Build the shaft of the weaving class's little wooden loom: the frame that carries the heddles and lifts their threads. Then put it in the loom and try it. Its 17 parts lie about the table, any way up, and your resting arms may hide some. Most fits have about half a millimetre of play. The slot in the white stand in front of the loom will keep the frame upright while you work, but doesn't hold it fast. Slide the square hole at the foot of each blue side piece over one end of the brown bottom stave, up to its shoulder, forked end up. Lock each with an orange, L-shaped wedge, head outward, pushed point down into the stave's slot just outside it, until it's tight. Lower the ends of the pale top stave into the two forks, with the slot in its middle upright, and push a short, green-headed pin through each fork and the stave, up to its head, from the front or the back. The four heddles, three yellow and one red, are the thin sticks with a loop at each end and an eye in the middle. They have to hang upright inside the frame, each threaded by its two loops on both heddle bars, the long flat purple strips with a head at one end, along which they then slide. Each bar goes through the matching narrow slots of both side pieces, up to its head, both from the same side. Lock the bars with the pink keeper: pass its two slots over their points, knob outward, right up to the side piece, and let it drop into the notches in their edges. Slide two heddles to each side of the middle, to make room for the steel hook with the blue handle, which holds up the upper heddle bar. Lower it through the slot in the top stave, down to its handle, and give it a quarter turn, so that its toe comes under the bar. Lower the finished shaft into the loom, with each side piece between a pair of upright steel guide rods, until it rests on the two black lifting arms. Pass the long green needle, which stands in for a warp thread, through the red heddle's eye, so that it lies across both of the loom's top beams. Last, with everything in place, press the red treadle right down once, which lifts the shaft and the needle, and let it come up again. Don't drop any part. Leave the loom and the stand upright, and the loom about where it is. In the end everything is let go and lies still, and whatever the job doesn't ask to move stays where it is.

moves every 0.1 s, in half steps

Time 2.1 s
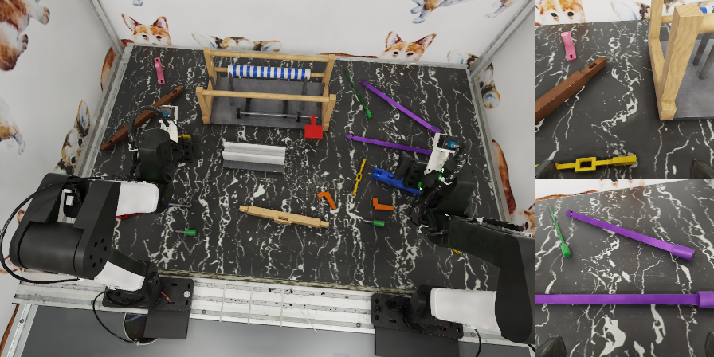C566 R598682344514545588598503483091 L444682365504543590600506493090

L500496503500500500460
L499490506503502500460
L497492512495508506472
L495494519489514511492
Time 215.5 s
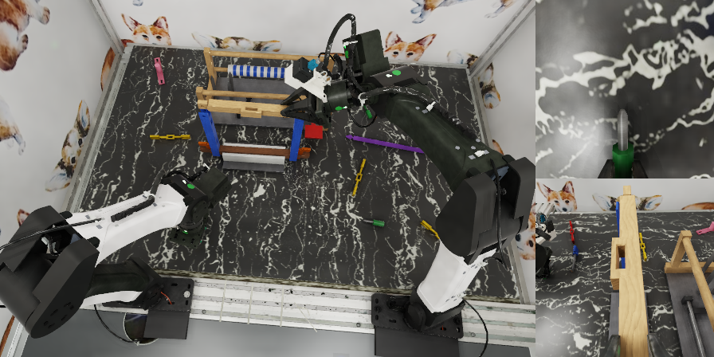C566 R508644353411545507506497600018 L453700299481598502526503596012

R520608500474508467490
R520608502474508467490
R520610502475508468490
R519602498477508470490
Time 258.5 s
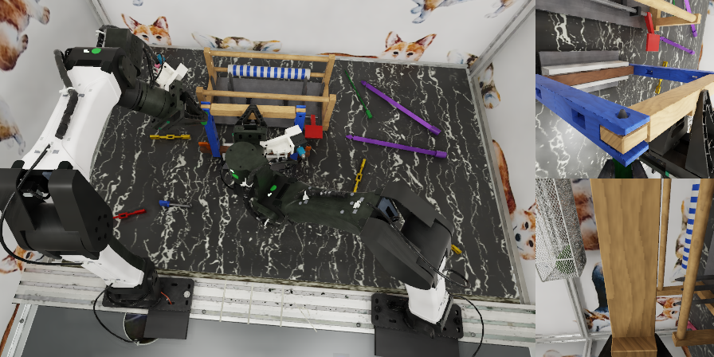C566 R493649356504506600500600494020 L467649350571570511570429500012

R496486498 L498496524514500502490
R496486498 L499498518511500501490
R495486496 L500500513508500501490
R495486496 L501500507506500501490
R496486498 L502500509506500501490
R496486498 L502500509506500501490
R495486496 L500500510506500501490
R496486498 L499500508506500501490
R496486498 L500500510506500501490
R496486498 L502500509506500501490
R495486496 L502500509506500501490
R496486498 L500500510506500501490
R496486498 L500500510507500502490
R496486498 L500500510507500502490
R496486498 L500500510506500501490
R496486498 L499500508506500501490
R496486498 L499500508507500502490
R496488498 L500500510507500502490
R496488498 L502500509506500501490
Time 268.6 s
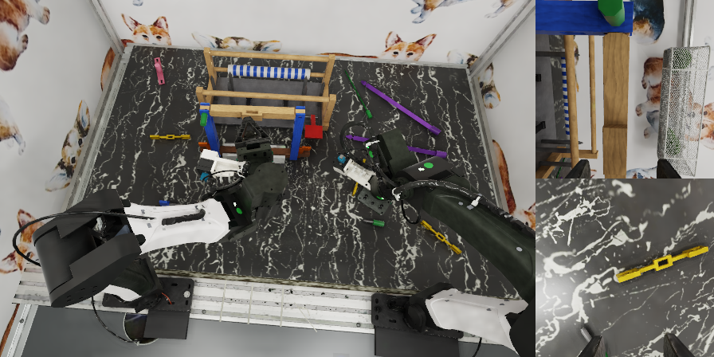C566 R561681320498595531553475581039 L491647345482505598497400504046

R550538424459456483500 L485512497498496507500
R545534424460458488500 L485512497498496507500
R535530435465466491500 L485512497498496507500
R529528440468470495500 L485512497498496507500
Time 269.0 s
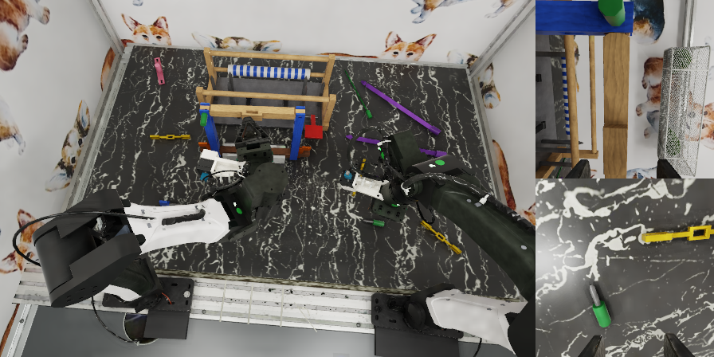C566 R567683313500598517537484592039 L491647345482505598497400504046

R523526444469474496500 L485512497498496507500
R522526447472478496500 L485512497498496507500
R519526450473482498500 L486510498498496504500
R516526452474484500500 L490504500
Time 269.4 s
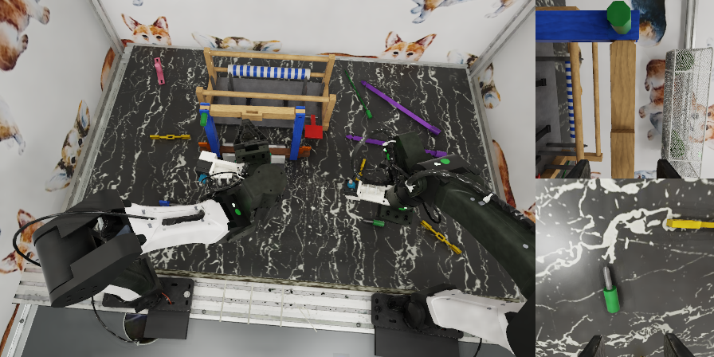C566 R570684309499599510527490596039 L489648344481505598499400505046

R514524459479490499500 L494500499
R511526466480492498500
R514530472482492499500
R514534476482492499500
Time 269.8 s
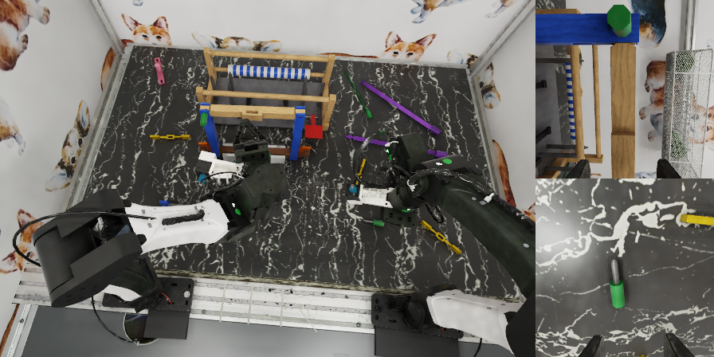C566 R571684308499600508522493597039 L489648344481505598499400505046

R514534476482494499500
R507532477483496498500
R506526478486498498500
R504524479487500500500
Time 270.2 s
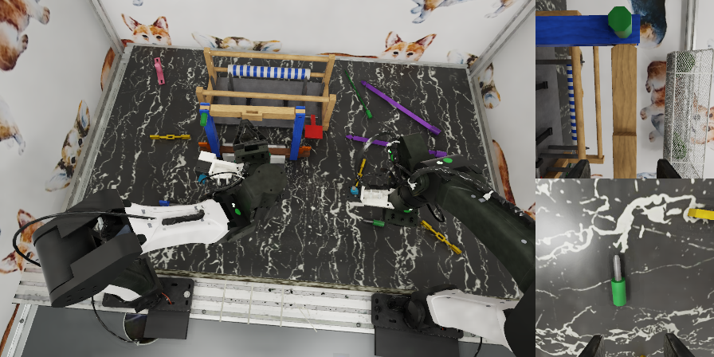C566 R572685307500600506520494598039 L489648344481505598500400505046

R505524481487500500500
R504524479487500500500
R504524479487502500500
R504524479487502500500
R504524479487502500500
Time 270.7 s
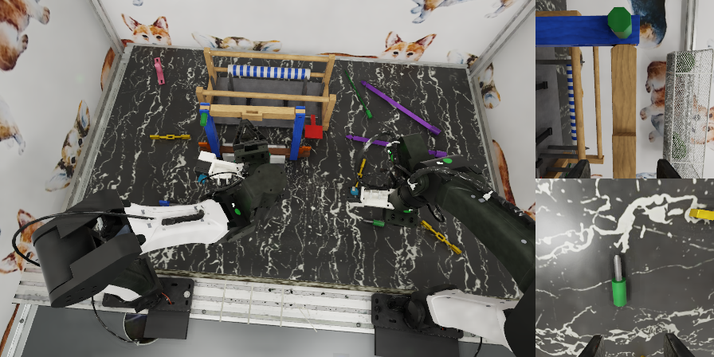C566 R572685307500600506519494598039 L489648344480505598500400505046

R504524479487502500500
R504522479487502500500
R504522479487502500500
R503518485489502499500
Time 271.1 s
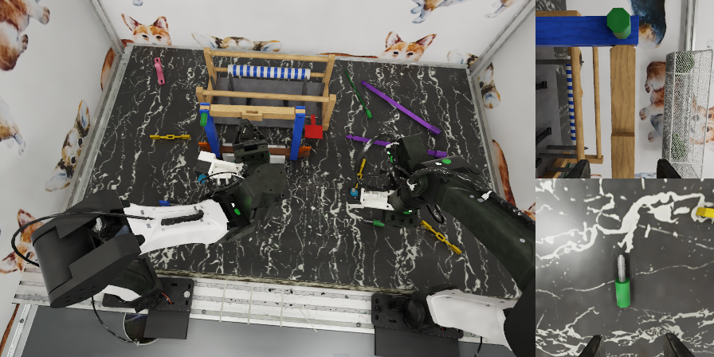C566 R572686306499600505519496598039 L489648344480505598499400505046

R503516485490502500500
R505516486490502500500
R503516488490502500500
R503516488490502500500
R502514486492500499500
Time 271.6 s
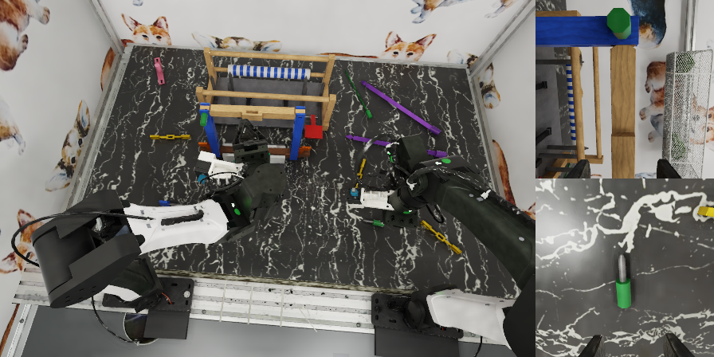C566 R572687306499600504520496598039 L489648344480505598499400505046

R503514488492500499500
R503514488492500499500
R503514488492502499500
R503514488492500499500
R503514488492500499500
R503514488492502499500
R503514488492500499500
R503514488492502499500
R503514488492502499500
R503514488492502499500
R503514488492502499500
R503514488492502499500
R503512488492500499500
R503508490
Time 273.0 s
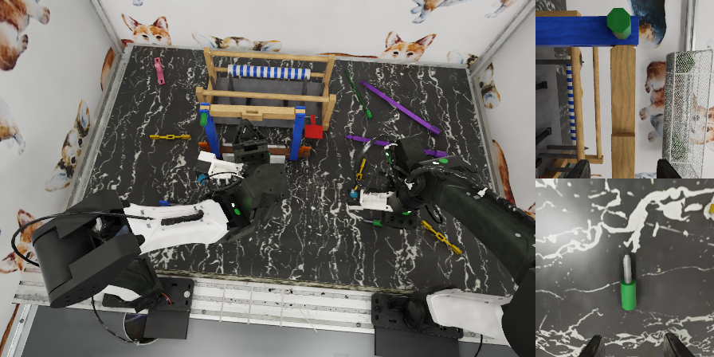C566 R572688305500600501520499598039 L489648344480505598499400505046

R501502494
R501500494
R501500494
R501502494
R501502494
R501500494
R501500494
R501502494
R501500494
R501502494
R501500494
R501502494
R501500494
R501500494
R501500494
R501500494
R501502494
R501500494
R502500496
R502502496
R502502496
R502500496
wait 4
R502500499
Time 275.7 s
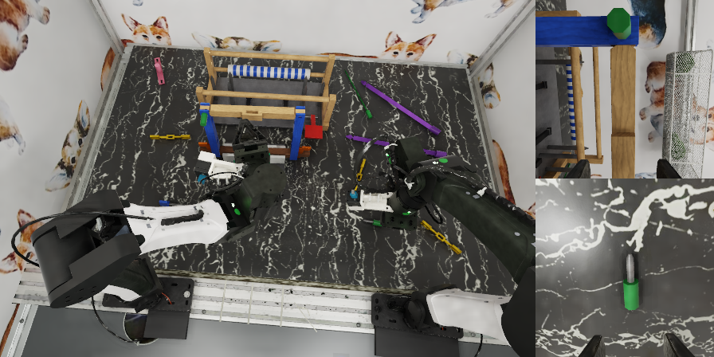C566 R572688305500600500520500598039 L489648344480505598499400505046

R500500500
R498508504503500500500 L499498508
R496518508 L498496517503502500500
R497530510 L496496528506502501500
R497538512 L497498538506502501500
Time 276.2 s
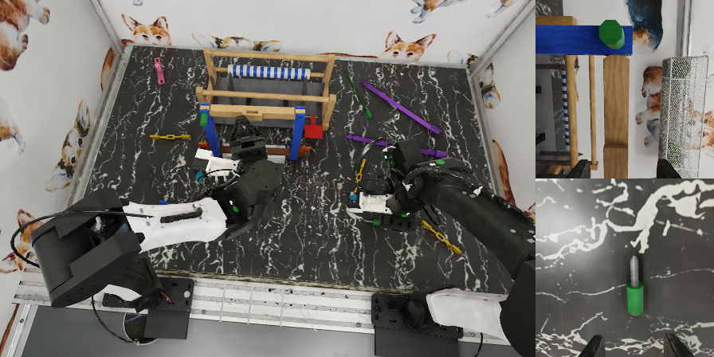C566 R573691304500600499520501598039 L487647346478503598498400503046

R497540512507500502500 L505502542504504502500
R497534515508500501500 L511506540502506503500
R495528516508500501500 L515502536501508502500
R495522519508500501500 L517496532501508502500
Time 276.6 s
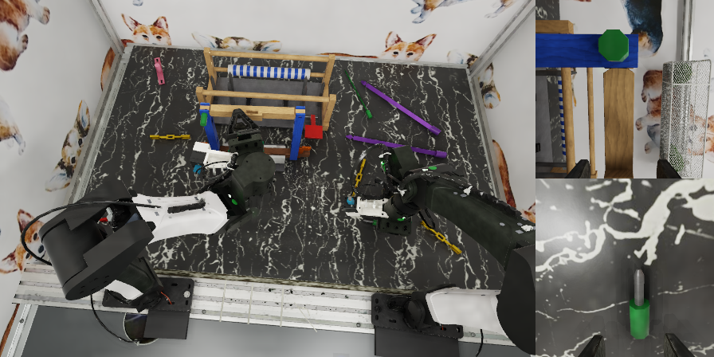C566 R573697304500600499520501598039 L485648351478502597498400502046

R497520515508500501500 L516498528501506502500
R499518511506502501500 L512502526
R499516508 L508508524498504504500
R498516507503500500500 L506508524
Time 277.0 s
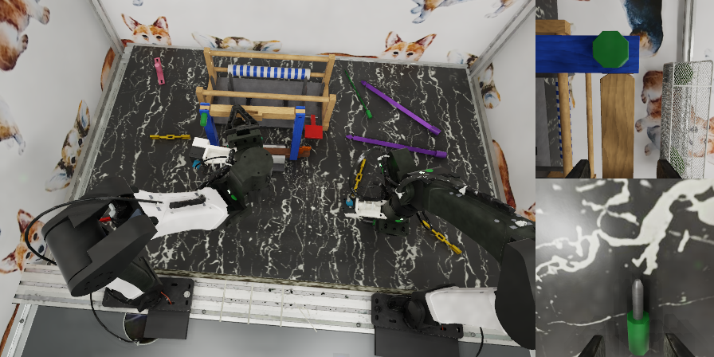C566 R573699304500600499520501598039 L484648354478502597498400502046

R499514506 L508506519
R498508507 L512506516
R497504510 L514506512
R497502510503500500494 L516506511498504504494
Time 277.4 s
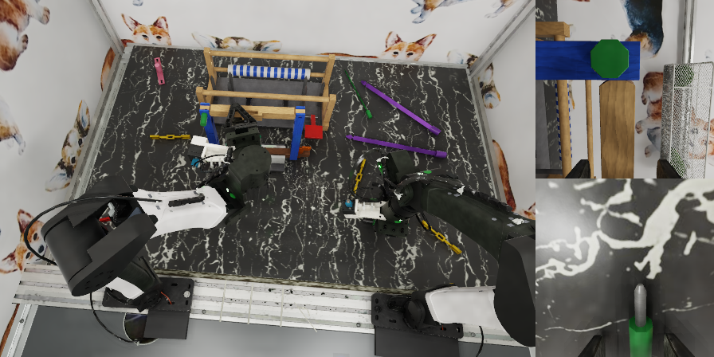C566 R573700304500600499520501598038 L484648354478502597498400502044

R498502507503500500494 L516506511498504504494
R499502508 L514506512
R497500510 L516506511
R497500510 L516506511
R497500510 L516506511
R497500510503500500494 L514504512500502503494
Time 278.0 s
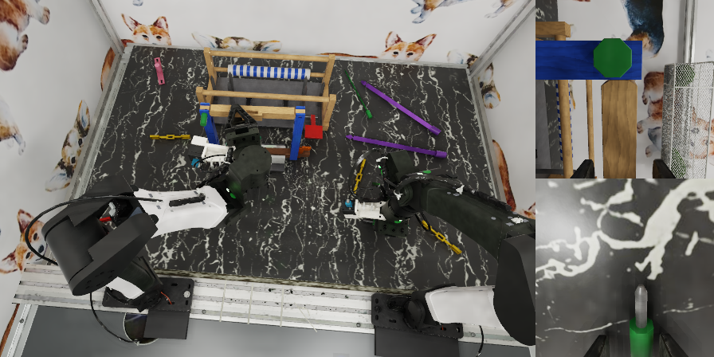C566 R573701304500600498520501598032 L484648355478502597499400502039

R497500510504500499494 L513504510500502503494
R499500508 L512502509
R499498508 L509498505
R499498508 L509498505
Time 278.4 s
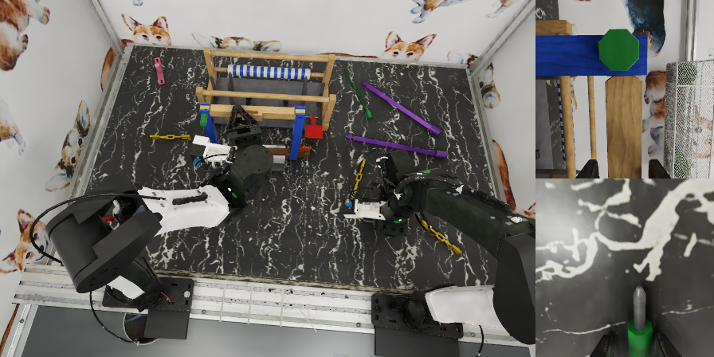C566 R573701304500600499520501598028 L484649355478503597500400503035

R501500507 L509498505
R501500507503502500494 L509498505500502500494
R501500507503502500494 L509498505500502500494
R499498506 L509498505
R499498506 L509498505
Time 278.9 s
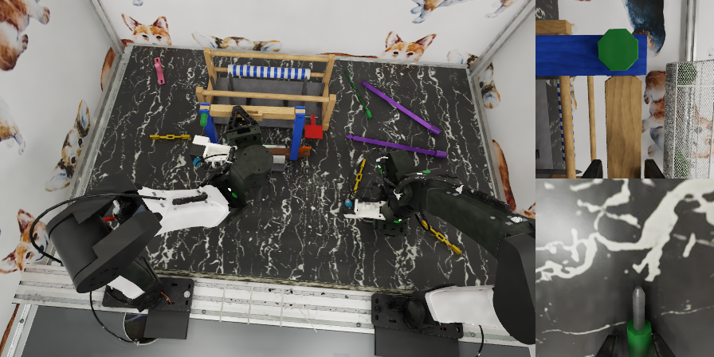C566 R573701304500600499520501598022 L484649355478503597500400503029

R498498507 L509498505
R498500507 L509498505
R499500506503500500477 L509498505500502500470
R499498506503500500477 L508500507498502501470
R499498506503500500488 L505504504498502501481
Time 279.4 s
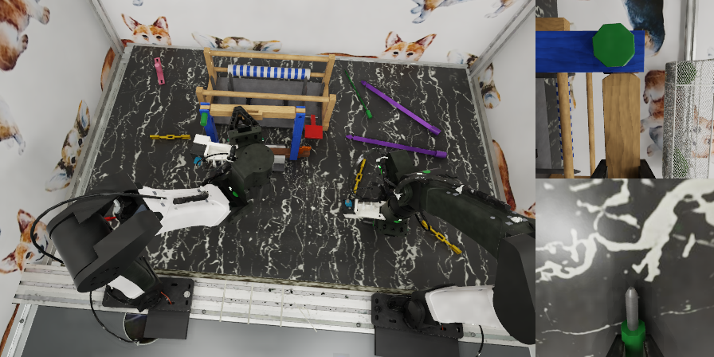C566 R573701304500600499520501598012 L485648355478503597499400502019

R499498506503500500488 L505502504500502500481
R499500506503500500488 L505502504500502500481
R499500506 L505502504
R499498506 L505502504
R498498504 L505502504
R498498504 L505502504
R498498504 L504502502
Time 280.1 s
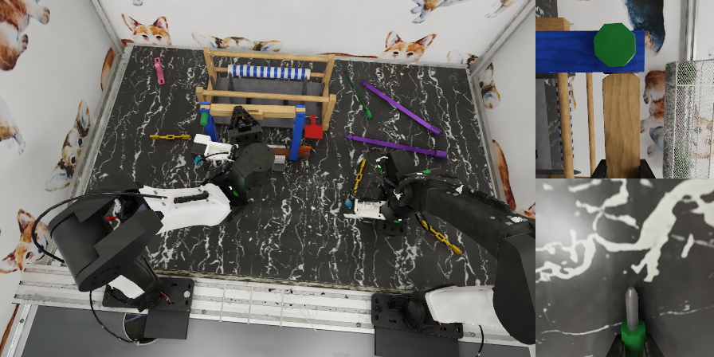C566 R572701304500600499520501598012 L485648356478502597500400502019

R498500504 L506500501
R498500504 L504500499
R499498506 L504502499
R501498504
hold
R498498504
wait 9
R499492508503500500490 L500500500
R497486512504500502490
R497478510
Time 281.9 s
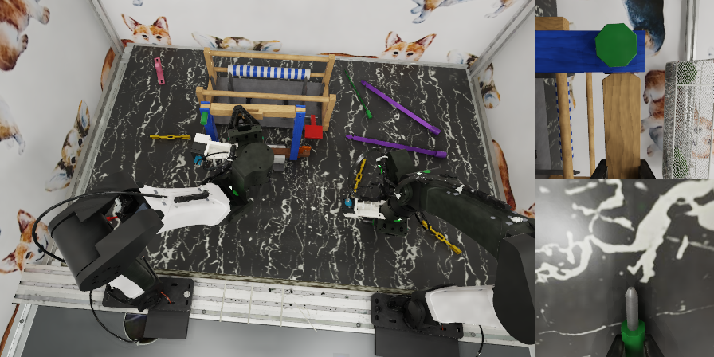C566 R572700305500600500520500598012 L485648356478502598499400502019

R499470506
R499464498
R499460493497500500490
R488448494496504505490
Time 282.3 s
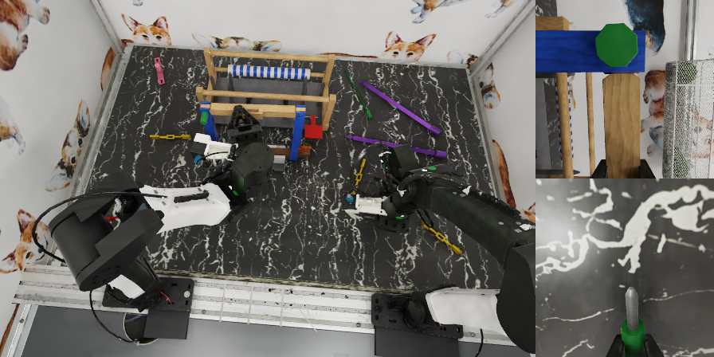C566 R572696306499600502520498598012 L485648356478502598499400502019

R476440496496508508490
R460440503495522516490
R449446509493532521490
R441452515494540525490
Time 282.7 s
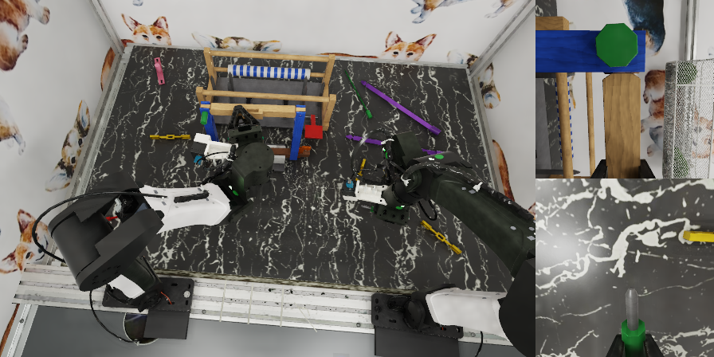C566 R567687310492600504530498595012 L485648356478502598499400502019

R439456519492544526490
R438460521491548527490
R437462523488548527490
R434460523486548528490
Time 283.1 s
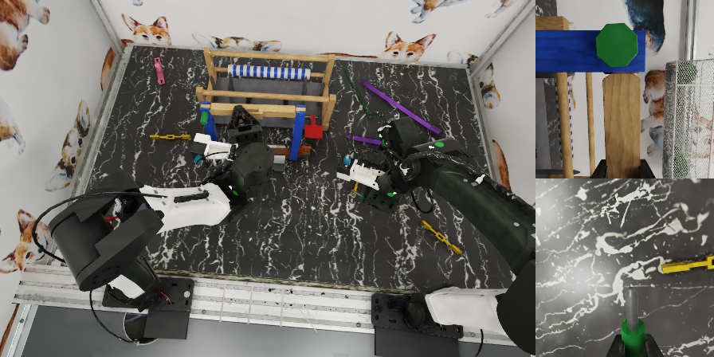C566 R559680315480598507550504587012 L485648356478502598499400502019

R434460523486548528490
R433460522485548529490
R433458522483548531490
R430456524485546532490
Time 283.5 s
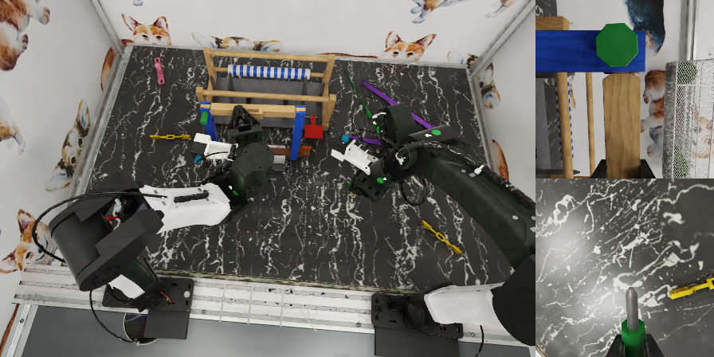C566 R550674319469595508567516573012 L485648356478502598499400502019

R428456528483546533490
R427454526480544533490
R425452528480542533490
R426450525479542534490
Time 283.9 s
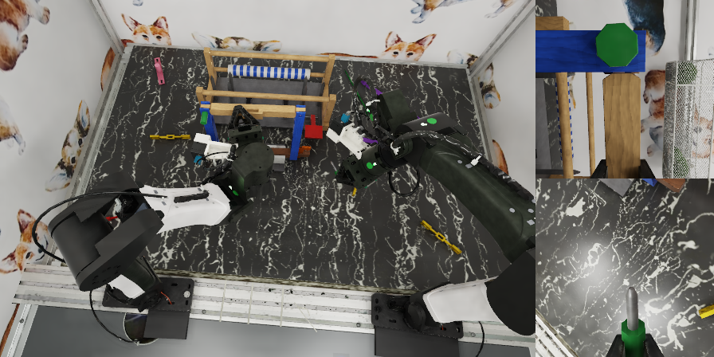C566 R540667323457590508577532555012 L485648356478502598499400502019

R428450521476540534490
R428448521474538535490
R426448522473538534490
R428446518470536533490
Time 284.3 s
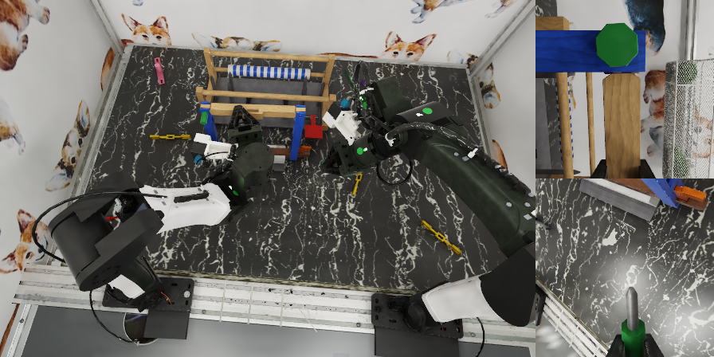C566 R531660326446584507580549534012 L485649356478502598499400502020

R428444518470534533490
R431444518469532532490
R435448515468528530490
R450462511477520523490
